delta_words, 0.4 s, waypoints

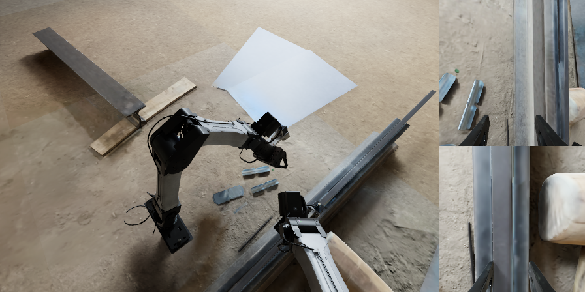R 247 755 175, 34 92 19, 63 -8 -77, 39. L 224 720 418, 66 75 -8, 53 -54 -65, 52. Camera 902, 0 82 57, 100 0 0

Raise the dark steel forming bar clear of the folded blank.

R right 3 down 12 away 8 tipaway 3 open 1 L right 0 tipaway 0 close 1
